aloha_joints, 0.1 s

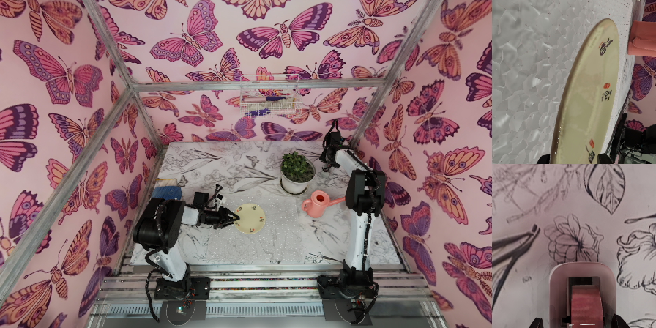R joints -2 134 110 -35 19 26, 568 -384 65, 47 -34 -81, -58 -82 1, 41. L joints -10 103 32 8 58 -32, 264 114 25, 12 -88 -45, 7 -45 89, 27. Camera -117 60 895, 63 0 -78, -1 -100 -1
[-0.170, 1.792, 0.567, 0.135, 1.009, -0.556, 0.29, -0.038, 2.333, 1.921, -0.607, 0.332, 0.462, 0.45]

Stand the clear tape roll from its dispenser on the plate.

[-0.172, 1.800, 0.564, 0.158, 1.007, -0.562, 0.28, -0.042, 2.341, 1.916, -0.602, 0.321, 0.454, 0.44]
